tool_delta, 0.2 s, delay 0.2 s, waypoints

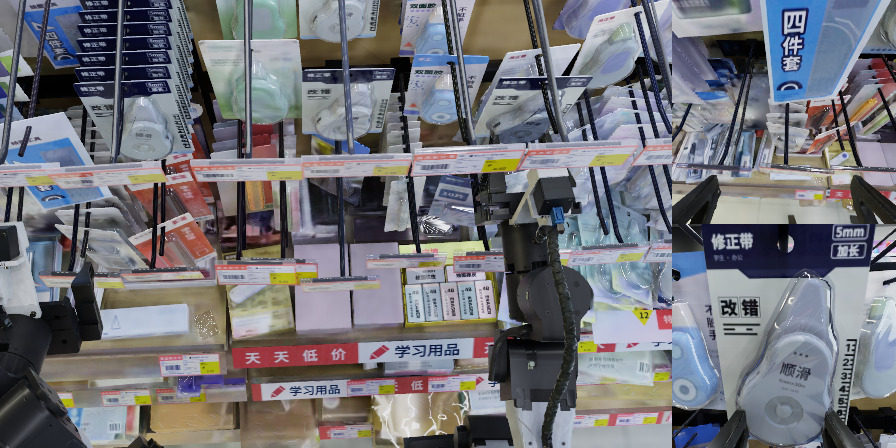R 197 762 395, -8 -28 96, 100 1 8, 50. L -311 802 253, -7 56 83, 100 1 8, 93. Camera 1213, 0 93 36, 100 0 0

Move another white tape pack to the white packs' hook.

R507501499499504499483 L500500500500500500501
